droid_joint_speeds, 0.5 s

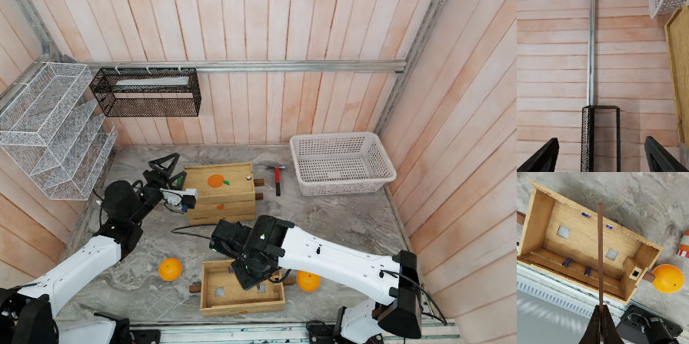R joints 67 86 83 -81 5 38, 120 -58 189, 12 8 -99, 49 -87 -1, 3. L joints -15 71 40 34 18 90, 387 149 295, 84 -54 4, 4 0 -100, 77. Camera -119 -62 882, 63 -1 -77, -2 -100 0

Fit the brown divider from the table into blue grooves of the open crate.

[0.10, -0.02, -0.24, 0.17, 0.03, 0.09, 1.00, 0.28, 0.27, -0.08, 0.31, -0.02, 0.00, 0.17]
